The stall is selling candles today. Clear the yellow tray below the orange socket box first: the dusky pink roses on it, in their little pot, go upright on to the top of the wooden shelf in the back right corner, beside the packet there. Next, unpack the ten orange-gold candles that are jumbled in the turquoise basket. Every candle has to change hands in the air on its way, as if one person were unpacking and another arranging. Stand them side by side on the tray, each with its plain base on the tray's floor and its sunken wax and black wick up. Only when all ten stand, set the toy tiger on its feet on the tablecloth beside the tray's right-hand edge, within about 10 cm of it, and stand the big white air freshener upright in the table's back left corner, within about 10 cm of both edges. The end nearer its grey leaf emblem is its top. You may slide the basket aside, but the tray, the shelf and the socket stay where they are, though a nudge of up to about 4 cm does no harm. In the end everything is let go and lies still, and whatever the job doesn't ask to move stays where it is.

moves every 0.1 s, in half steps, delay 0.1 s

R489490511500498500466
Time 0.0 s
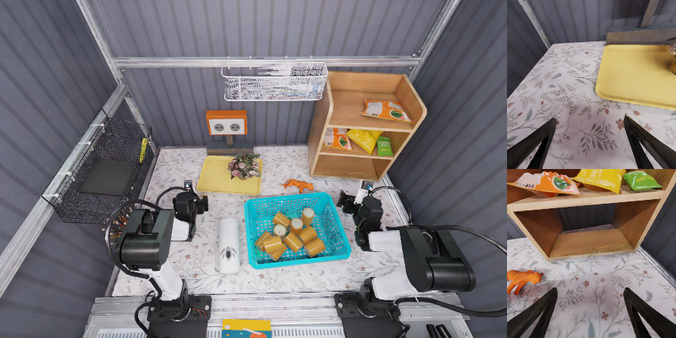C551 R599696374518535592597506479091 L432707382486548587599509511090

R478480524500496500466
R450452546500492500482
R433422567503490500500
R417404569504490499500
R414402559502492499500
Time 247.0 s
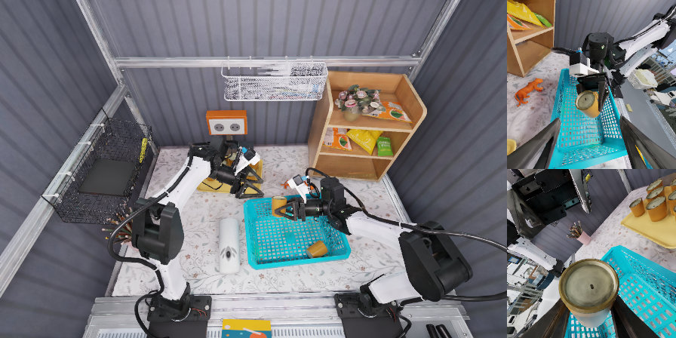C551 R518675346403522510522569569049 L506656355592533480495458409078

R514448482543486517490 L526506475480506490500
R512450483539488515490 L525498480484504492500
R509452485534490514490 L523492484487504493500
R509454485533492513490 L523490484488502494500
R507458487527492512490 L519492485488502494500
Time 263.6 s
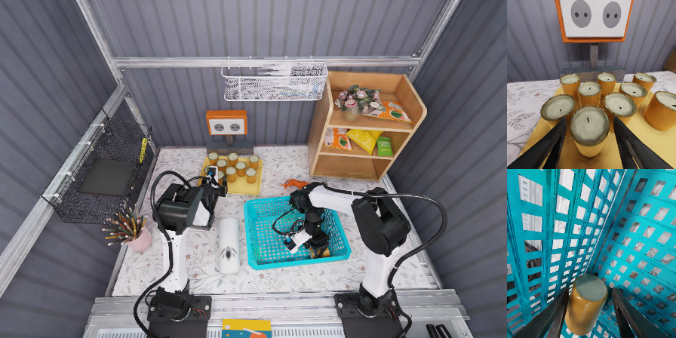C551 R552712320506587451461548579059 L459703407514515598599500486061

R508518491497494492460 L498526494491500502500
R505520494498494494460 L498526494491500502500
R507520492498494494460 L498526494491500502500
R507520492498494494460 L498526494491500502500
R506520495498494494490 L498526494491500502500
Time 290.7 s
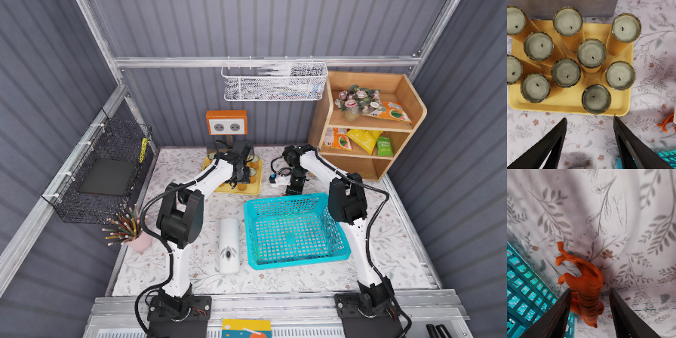C551 R541716382494599485533516593051 L481696395502590544600499497060

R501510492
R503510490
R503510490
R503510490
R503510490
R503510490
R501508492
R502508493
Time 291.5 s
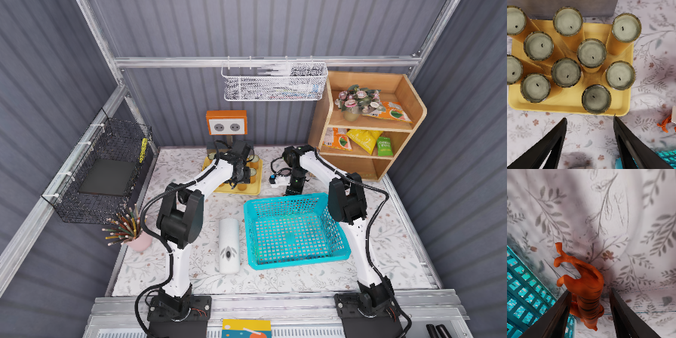C551 R541717382494599485533516593051 L481696395502590544600499497060

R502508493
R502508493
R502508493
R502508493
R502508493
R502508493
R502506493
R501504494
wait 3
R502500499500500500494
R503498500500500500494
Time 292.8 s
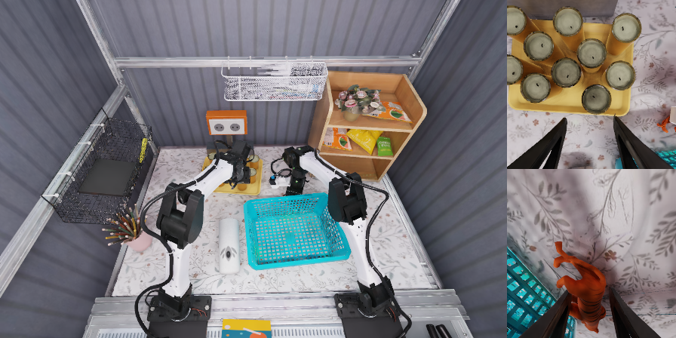C551 R542718382495599484534517593050 L481696395502590544600499497060

R502498499500500500488
R503498498498500501488
R501490507503500500488
R499482518508500501488
R497466532517502502494 L504496499504506502500
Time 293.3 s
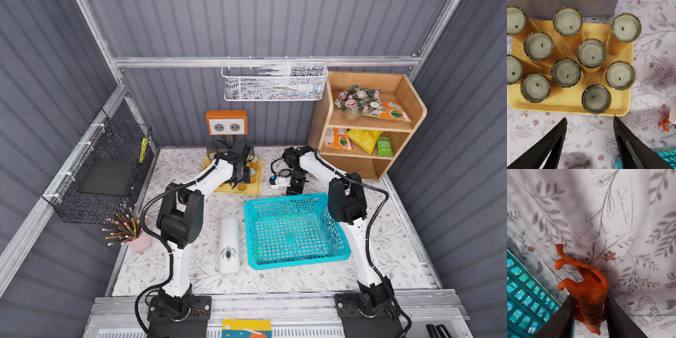C551 R542718382495599484534517593035 L481696395502590544600499497060

R496450546527502502488 L509492498508512504500
R495424555541502504494 L518482497513522507500
R493396563552500505494 L526466500520532510500
R494394558551500506494 L525456506522528506500
R492376549551500506504 L523452510522528506500
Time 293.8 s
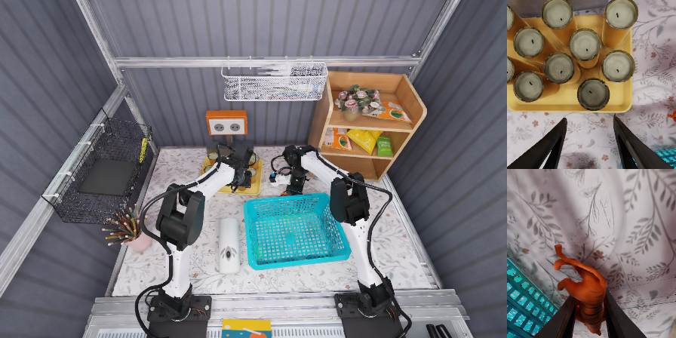C551 R542714385494600494534507594034 L483698393502589545599504488060

R493372536548500506500 L520456510522526506500
R495368529546500504500 L521460507522528508500
R495360519543508507500 L524460502522530508494
R495356514540516509500 L528456504525532509494
R497370510535518509500 L525456506525530509495
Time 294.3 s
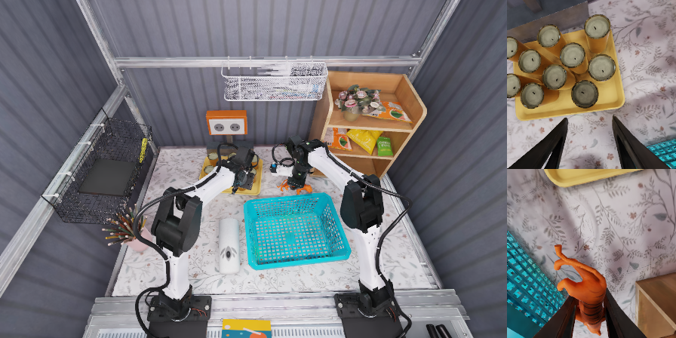C551 R541698388492599513534490593034 L486694391506585552596510473056

R496396505525530513500 L526452505527532509500
R496422501517540515500 L528448504530536512500
R496438498511548517500 L530446499533538513500
R494442495509552518500 L533442500534540514500
R492438493509554521500 L533440500537540515500
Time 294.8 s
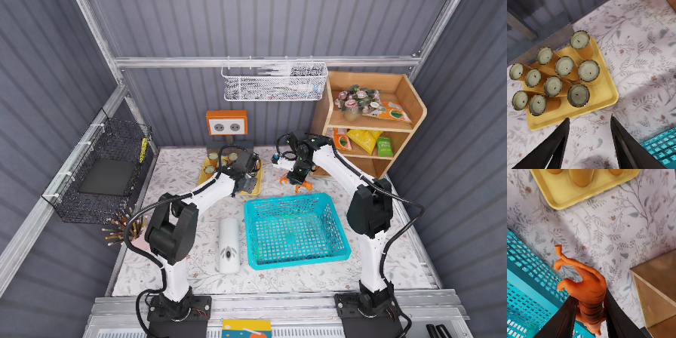C551 R540689387490597520552488584034 L490691389510580559587521456053

R492432493510556523500 L531440501537538515500
R492428496511556524500 L529440498538538516500
R492428496511556524500 L530438497538538516500
R491432495510556525500 L530438497538538516500
R489434496510556525500 L532436495539536515500
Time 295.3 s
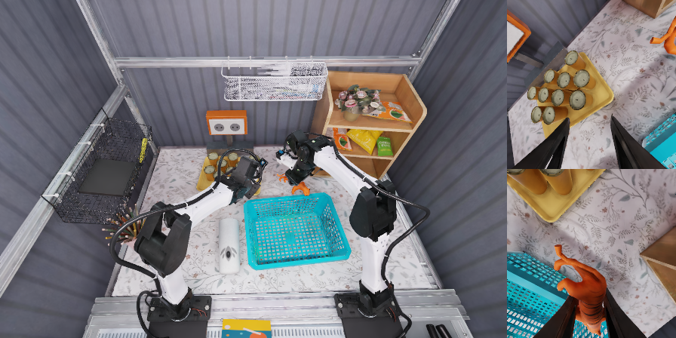C551 R539687384489597521577495563034 L494685385516572568572538442053

R488434494508556527500 L531436494541536517500
R486432495508556527500 L528436491541534517500
R486432495508556527500 L528436491543534517500
R486434495508556527500 L528436491543532517500
R488436491508556527500 L531438488543532517500
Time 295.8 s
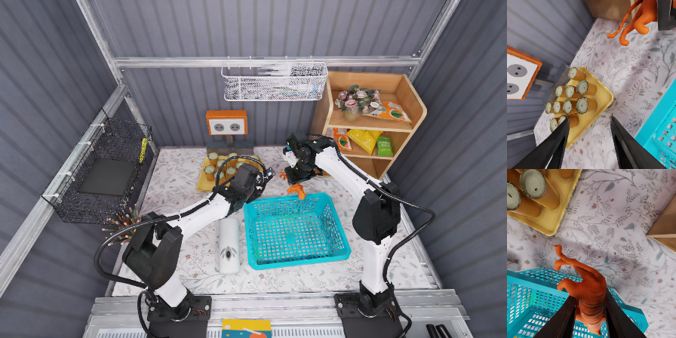C551 R538684381487597521594505534034 L497680380523562575553557437053

R488436491506556528500 L534440489543532517500
R488434494508556529500 L537444486545530516500
R486432498509556528500 L541446484545530516500
R486434498509556528500 L542448482547528514500
R486434498509554528500 L544446481547526514500
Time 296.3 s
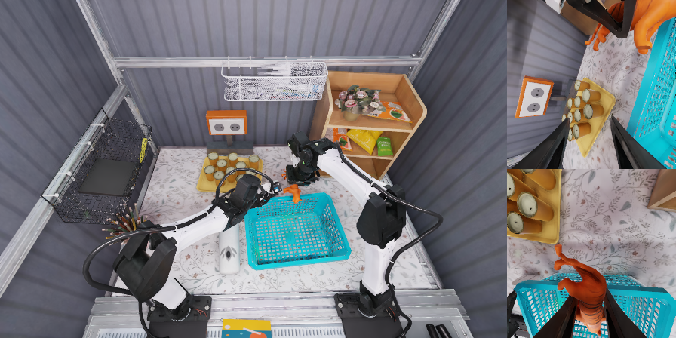C551 R537682377485597520599516501034 L502678374530551580531574441053

R485434497508554529500 L541444478548526513500
R486434498508556529500 L540440477548524513500
R484434499508556529500 L535440473550524512500
R486436498506554528500 L534438471550522512500
R486436498506554528500 L530438467551520511500
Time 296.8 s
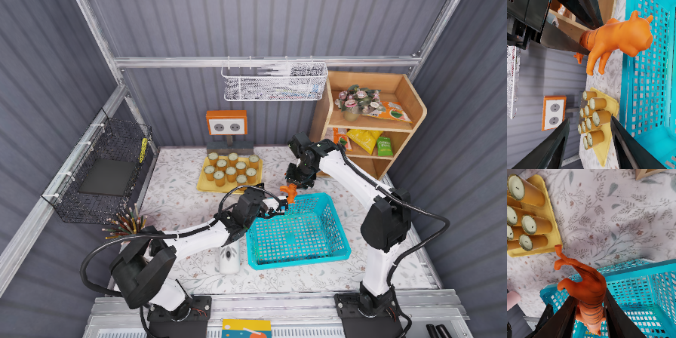C551 R536680374482596520593523471034 L507677367537541583512587452053

R486436498506554528500 L529436465551520511500
R486438495506554528500 L525434460553520510500
R488438494506554528500 L521432458553518510500
R489438496505554529500 L517432454553516510500
R489438499505556529500 L513432452553516510500
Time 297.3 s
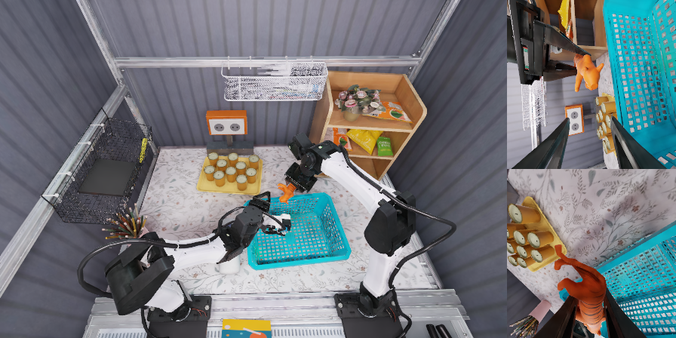C551 R534678371480596520574528439034 L511675357545526585491597476053

R487438500506554528500 L507432454552512508500
R487440500505548526500 L505434458549510505500
R488442501508538524500 L505436468543508500500
R490444503509534521500 L511440489536506497500
R492446503510530520500 L516442505531504494500
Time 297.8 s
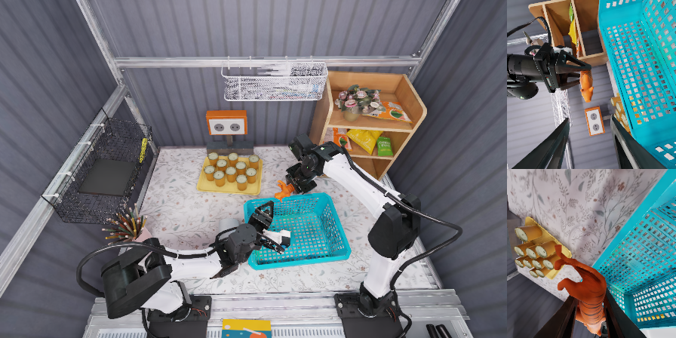C551 R534676369477595520550529418034 L512672347551512585478598500053

R491446505511526517500 L520448512525504493500
R492448506514520515500 L522462516518504494500
R493448508515514513500 L523464517514504492500
R493448508517510512500 L526462520513506490500
R495446509517508512500 L526460523511506489500
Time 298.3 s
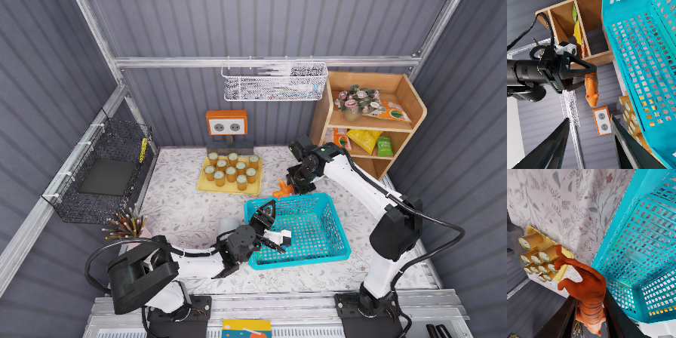C551 R533676367476595520537528411034 L514670348551506586475596508053

R493446511517506512500 L525460519510506487500
R494448512519504511500 L523462513509506488500
R494448512517504509500 L522462508509506488500
R494448512517502509500 L519464508509506488500
R494448512519502508500 L518466507509504488500
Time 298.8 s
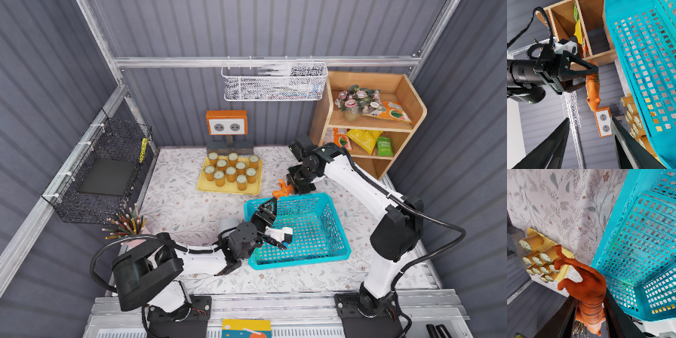C551 R533676367476595520534528410034 L515669350552505585475596509053

R494448512519500508500 L516466508509504488500
R494448512519500508500 L516466508509504488500
R494448512519500508500 L516466508509504488500
R494448512519500508500 L516466508507504489500
R494448512519500508500 L516466508507504489500
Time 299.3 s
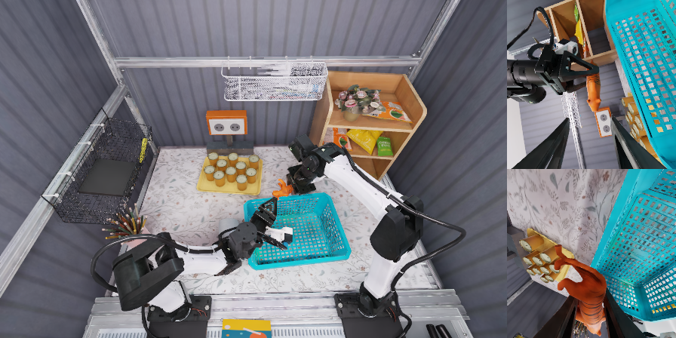C551 R533675367476595520534528410034 L515669350552504585476596510053

R497452512519500508500 L516466508507504489500
R497464512515500506500 L516466508507504489500
R499480511510502503500 L515468506507504489500
R499494511 L515468506507504489500
R499498511 L512472506505504491500
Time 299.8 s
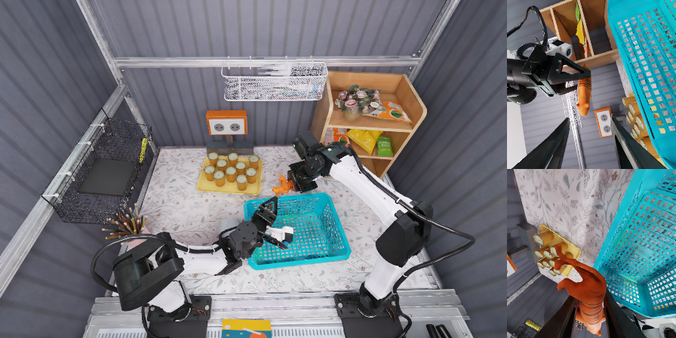C551 R532670367472592526533535412034 L515668350552503585477597510053

R499498511 L511478504507504492500
R499498511 L511478504505504494500
R500498510 L511480504505504494500
R499498508 L511480504505504494500
R499498508 L509480505505504494500
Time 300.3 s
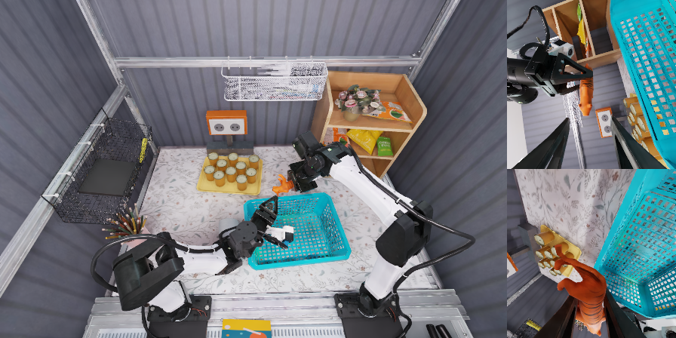C551 R532669368472592527532535412034 L515668351552503585477597511053

R499498506 L509480505505504494500
R499498506 L509480505504502492500
R499498506 L511480504504502492500
R499498506 L511480504504504492500
R501498507 L512480503504504492500
R499500506 L512480503505504494500
R499500506 L511480504505504494500
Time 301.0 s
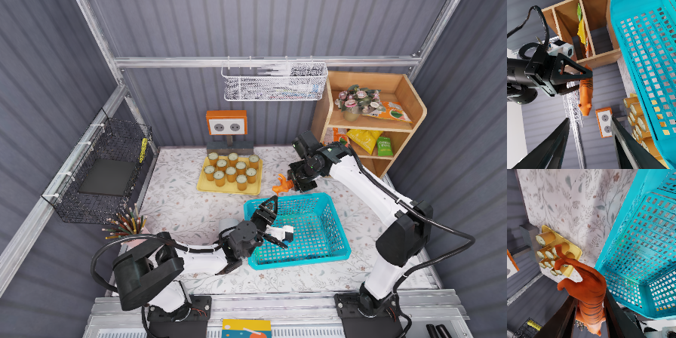C551 R532669368472592528532536412034 L515668351552503585477597511053

R500502503 L512480503504504492500
L512480503504504492500
R500502503 L513480510507506489500
L516480518510510487500
R500502503 L524480537514516482500
R500502503 L531474547517520479500
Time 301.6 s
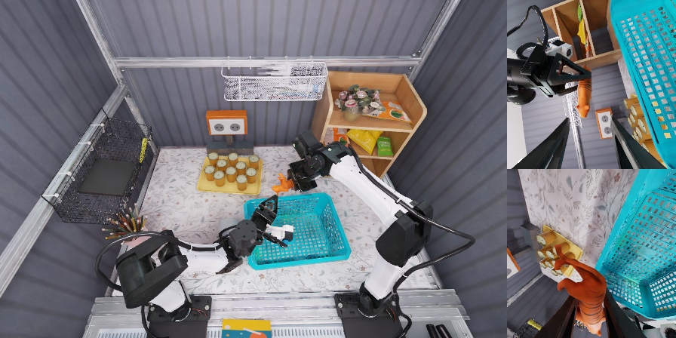C551 R532669368472592528532536413034 L516669353553502585478597512053

R500502503 L532466538518520478500
R500504503 L536456527517518479500
R498506497 L536452520515516483500
R495508491494496502500 L537456522512512486500
R492510486492494503500 L534462521510510487500
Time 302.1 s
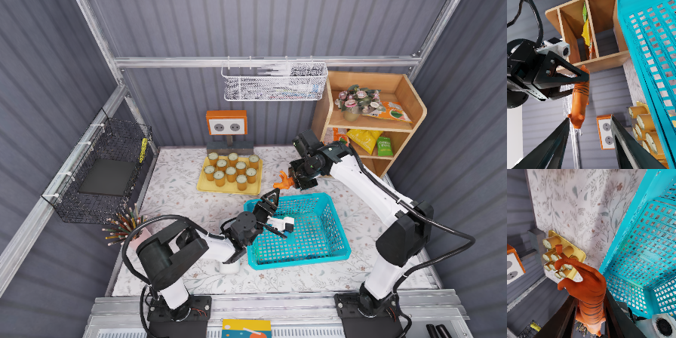C551 R534668371476591533530539413034 L519669360557496582484597516053

R487512480490492503500 L531464517510510490500
R482512474488490504500 L529464515510510490500
R477514470486488505500 L528464514510510490500
R477516467485488507500 L531466517508510491500
R475518464483486508500 L531466517508510491500
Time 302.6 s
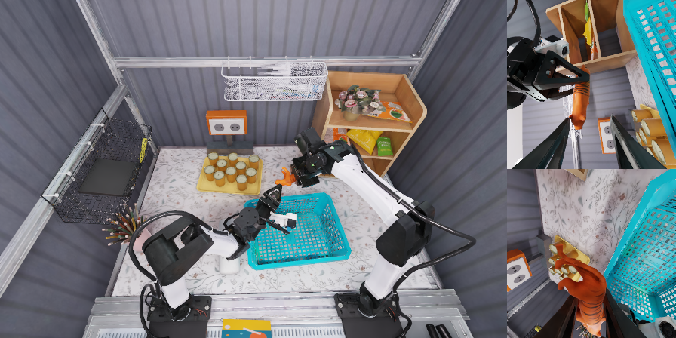C551 R536667374478590537528542414034 L521668363557494582485597517053

R469518461482484509500 L528468514508510491500
R468520456481484508500 L525472509507508492500
R466520453481482508500 L524472504507508492500
R465520451479482509500 L521472504507508492500
R465522451479482509500 L521472504507508492500
R465520451479482509500 L521474504507508492500
R465522451479482509500 L521474504507508492500
R465522451479482509500 L521474504507508492500
R465522451479482509500 L521474504507508492500
R465522451479482509500 L521474504507508492500
R465520451479482509500 L521474504507508492500
R465522451479482509500 L521474504507508492500
R465522451479482509500 L521474504507508492500
R465522451479482509500 L521474504507508492500
R465520451479482509500 L521474504507508492500
R465520451479482509500 L521474504507508492500
R465522451479482509500 L521474504507508492500
R465522451479482509500 L521474504507508492500
R465520451479482509500 L521474504507508492500
R465522451479482509500 L521474504507508492500
R465522451479482509500 L521474504507508492500
R465522451479482509500 L521474504507508492500
R465522451479482509500 L521474504507508492500
R465522451479482509500 L521474504507508492500
R465520451479482509500 L521474504507508492500
R465522451479482509500 L521474504507508492500
R465522451479482509500 L521474504507508492500
R465522451479482509500 L521474504507508492500
R465522451479482509500 L521474504507508492500
R465520451479482509500 L521474504507508492500
R465522451479482509500 L521474504507508492500
R465522451479482509500 L521474504507508492500
R465522451479482509500 L521474504507508492500
R465522451479482509500 L521474504507508492500
R465520451479482509500 L521474504507508492500
R465520451479482509500 L521474504507508492500
R465522451479482509500 L521474504507508492500
R465522451479482509500 L521474504507508492500
R465522451479482509500 L521474504507508492500
R465522451479482509500 L521474504507508492500
R465522451479482509500 L521474504507508492500
R465522451479482509500 L521474504507508492500
R465522451479482509500 L521474504507508492500
R465522451479482509500 L521474504507508492500
R465522451479482509500 L521474504507508492500
R465522451479482509500 L521474504507508492500
R465522451479482509500 L521474504507508492500
R465522451479482509500 L521474504507508492500
R465522451479482509500 L521474504507508492500
R465522451479482509500 L521474504507508492500
R465522451479482509500 L521474504507508492500
R465522451479482509500 L521474504507508492500
R465520451479482509500 L521474504507508492500
R465522451479482509500 L521474504507508492500
R465522451479482509500 L521474504507508492500
R465522451479482509500 L521474504507508492500
R465522451479482509500 L521474504507508492500
R465522451479482509500 L521474504507508492500
R465522451479482509500 L521474504507508492500
R465522451479482509500 L521474504507508492500
R465522451479482509500 L521474504507508492500
R465522451479482509500 L521474504507508492500
R465522451479482509500 L521474504507508492500
R465522451479482509500 L521474504507508492500
R465522451479482509500 L521474504507508492500
R465522451479482509500 L521474504507508492500
R465522451479482509500 L521474504507508492500
R465522451479482509500 L521474504507508492500
R465522451479482509500 L521474504507508492500
R465522451479482509500 L521474504507508492500
R465522451479482509500 L521474504507508492500
R465522451479482509500 L521474504507508492500
R465522451479482509500 L521474504507508492500
R465522451479482509500 L521474504507508492500
R465522451479482509500 L521474504507508492500
R465522451479482509500 L521474504507508492500
R465522451479482509500 L521474504507508492500
R465522451479482509500 L521474504507508492500
R465522451479482509500 L521474504507508492500
R465522451479482509500 L521474504507508492500
R465522451479482509500 L521474504507508492500
R465522451479482509500 L521474504507508492500
R465522451479482509500 L521474504507508492500
R465522451479482509500 L521474504507508492500
R465522451479482509500 L521474504507508492500
R465520451479482509500 L521474504507508492500
R465522451479482509500 L521474504507508492500
R465522451479482509500 L521474504507508492500
R465522451479482509500 L521474504507508492500
R465522451479482509500 L521474504507508492500
R465522451479482509500 L521474504507508492500
R465522451479482509500 L521474504507508492500
R465522451479482509500 L521474504507508492500
R465522451479482509500 L521474504507508492500
R465522451479482509500 L521474504507508492500
R465522451479482509500 L521474504507508492500
R465522451479482509500 L521474504507508492500
R465522451479482509500 L521474504507508492500
R465522451479482509500 L521474504507508492500
R465522451479482509500 L521474504507508492500
R465522451479482509500 L521474504507508492500
R465522451479482509500 L521474504507508492500
R465522451479482509500 L521476504507508492500
R465522451479482509500 L521474504507508492500
R465522451479482509500 L521474504507508492500
R465522451479482509500 L521474504507508492500
R465522451479482509500 L521474504507508492500
R465522451479482509500 L521474504507508492500
R465522451479482509500 L521474504507508492500
R465522451479482509500 L521474504507508492500
R465522451479482509500 L520474502507508492500
R465522451479482509500 L521474504507508492500
R465522451479482509500 L521474504507508492500
R465522451479482509500 L521474504507508492500
R465522451479482509500 L521474504507508492500
R465522451479482509500 L521474504507508492500
R465522451479482509500 L521474504507508492500
R465522451479482509500 L520474502507508492500
R465522451479482509500 L520476502507508492500
R465522451479482509500 L521474504507508492500
R465522451479482509500 L520476502507508492500
R465522451479482509500 L520476502507508492500
R465522451479482509500 L520474502507508492500
R465522451479482509500 L521476504507508492500
R465522451479482509500 L521474504507508492500
R465522451479482509500 L512476493507508492516
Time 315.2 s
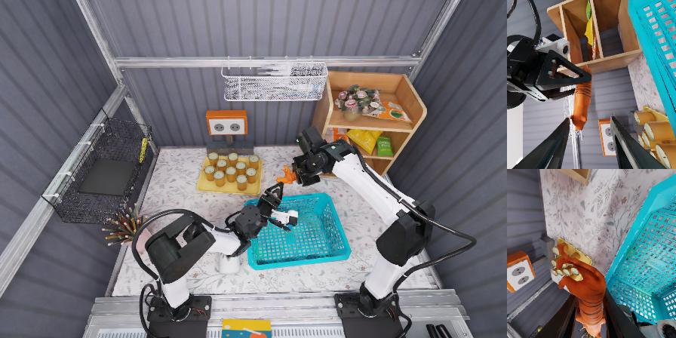C551 R537666375479590539527543414033 L522667365557493582486597518053

R465522451479482509500 L504478482507508492516
R469520453481482508500 L504478482505508494508
R489518473487490503500 L494480476505506494500
R503516488492496499500 L489478473505506494500
R505514494495498496500 L487476470507506492500
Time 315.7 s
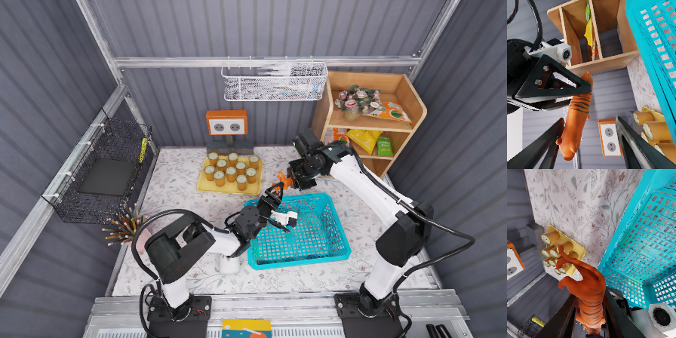C551 R532667369471591530531539413033 L522668364558494581485597518068

R506514498 L489478470507506492500
R507514499 L493478475507506492500
R507512499 L494478476507504492500
R506512501 L492478476507504492500
R506512501 L490480475505504494500
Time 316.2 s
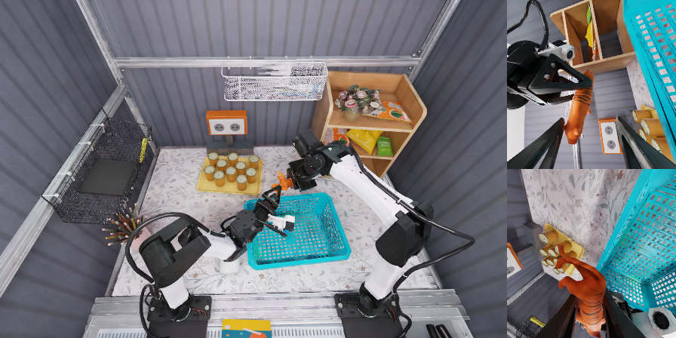C551 R532668369471591529532538413033 L520668361559493580486597519068

R506512501 L492478481505502494500
R507512502 L495478486505502494500
R507512502 L498478491505502494500
R507512502 L498480491505502494500
R506512501 L498480491505502494500
R506512501 L498480491505502494500
R507512502 L498480491505502494500
R506512501 L498480491505502494500
R506512501 L499480493505502494500
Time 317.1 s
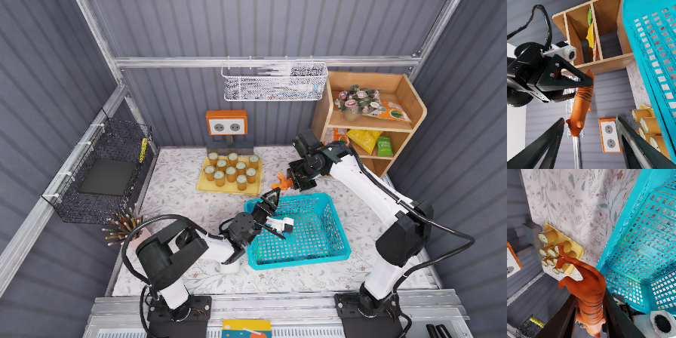C551 R532668368471591529532538413033 L519668359560493580486597519068

R507512502 L501482494505502494500
R507512502 L500488497
R507512502 L500494497
R506512501
R506512501
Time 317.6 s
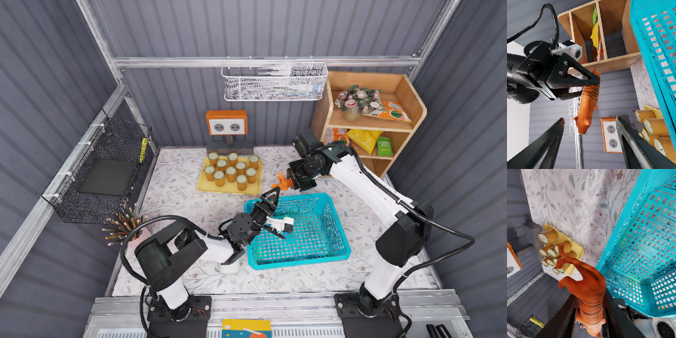C551 R532668368471591529532538413033 L518666358560489579489597521068

R506512501
R506512501
R506512501
R506512501
R506512501
R506510501
R504508502
R504506502
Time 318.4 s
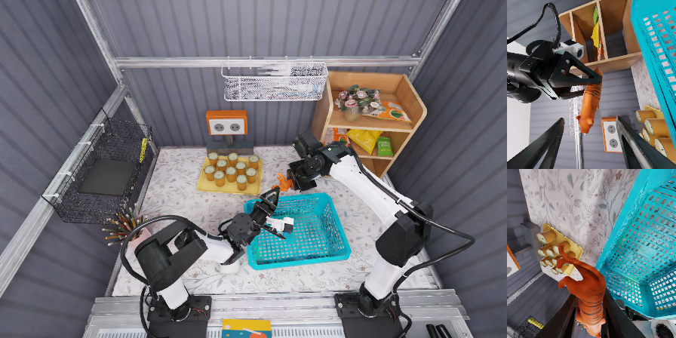C551 R532668368471592528533537413033 L518665358560489579490597521068

R504506505
R504504505
R502504503
R502504503 L503500500497496502500
R502504503 L505498504495494506500
R505504504 L509496508490488513500
R504504505 L508494517486480518500
R502504503 L512494529486478518500
R501504502 L510502535488480517500
R502504503 L505514536489482519500
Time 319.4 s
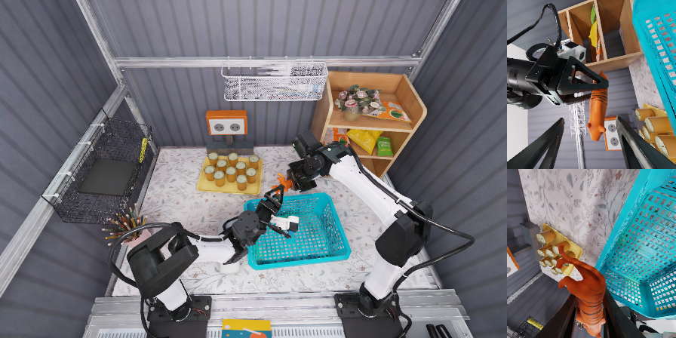C551 R532669368472592528533537413033 L521662358557494582485597517068

R502502503 L502518529491486515500
R502502503 L504518528493490513500
R502502503 L506516528495492509500
R502502503 L511514530496494508500
R502502503 L512516531496494508500
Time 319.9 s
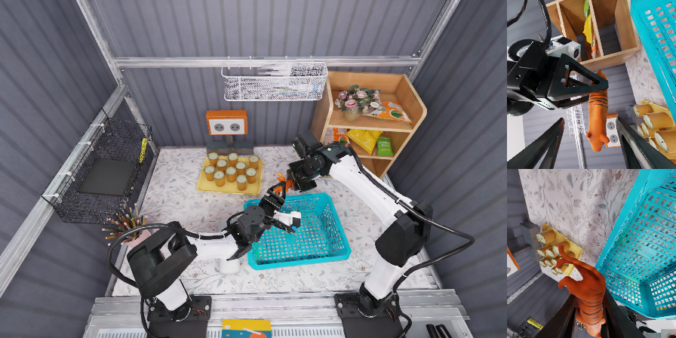C551 R532669368472592528533537413033 L522662361553499585480597514068

R502502503 L508518527496494508500
R502502503 L506516524496494508500
R502502503 L502514522498494507500
L500514520498494507500
L500514520498496507500
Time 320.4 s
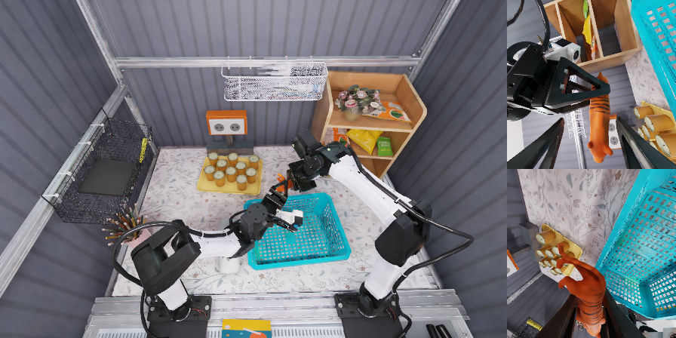C551 R532669368472592528533536413033 L524663362553500585479597513068

L500512520498494507500
L499512518498494507500
L499512518498496507500
L499512518498496507500
L499512518498496507500
L501512517496496505500
L501512517496496505500
L502512516496496505500
L503512513498496504500
L503512513
L501510512
